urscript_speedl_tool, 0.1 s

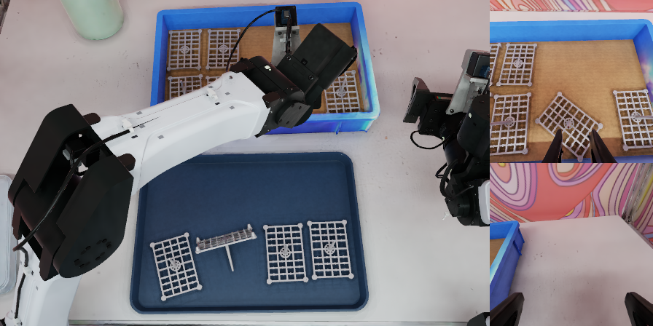R 319 622 416, 12 30 95, 99 2 -13, 96. L 48 609 429, 2 70 71, 100 -1 -2, 28. Camera 725, -3 91 41, 100 3 0

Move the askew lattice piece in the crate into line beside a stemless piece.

speedl(in_tool([0.000, 0.000, 0.000, 0.00, 0.00, 0.00]), a=5) # right
rq_move(0) # right
speedl(in_tool([-0.018, -0.018, 0.049, 0.05, -0.01, -0.03]), a=5) # left
rq_move(178) # left
